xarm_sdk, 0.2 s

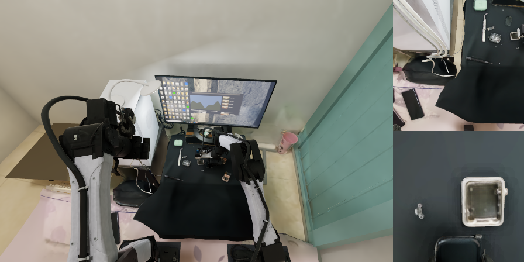R 458 -26 24, -4 33 -94, 100 6 -2, 33. L 272 246 443, 49 0 -87, 0 -100 0, 92. Camera -41 24 930, 63 3 -78, 3 -100 -1
right.set_servo_cartesian([458.2, -25.8, 24.1, -178.6, -19.3, 92.9])
right.set_gripper_position(309)
left.set_servo_cartesian([272.5, 246.0, 443.0, -180.0, -29.4, 0.0])
left.set_gripper_position(850)

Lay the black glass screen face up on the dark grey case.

right.set_servo_cartesian([458.0, -25.8, 23.9, -178.6, -19.3, 92.9])
right.set_gripper_position(287)
left.set_servo_cartesian([272.5, 246.0, 443.1, -180.0, -29.4, 0.0])
